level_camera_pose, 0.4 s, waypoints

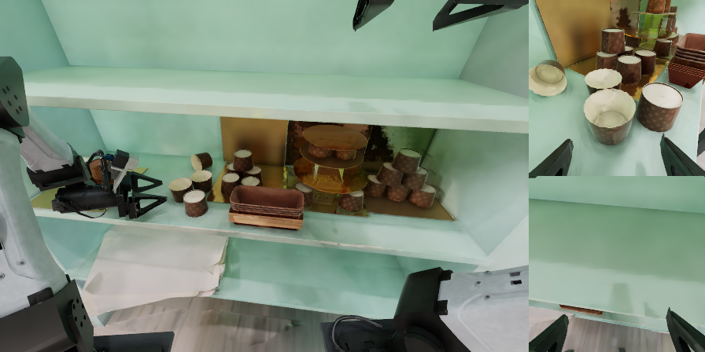R 154 -15 298, -3 55 83, 100 -2 4, 92. L -272 354 444, 87 20 46, 47 -1 -88, 77. Camera 402, 1 56 83, 100 -2 0
R539496325497555583600498504092 L432589361587520546547499412077

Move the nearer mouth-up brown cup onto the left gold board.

R539496325497555583600499504092 L442591369589516543544499410077
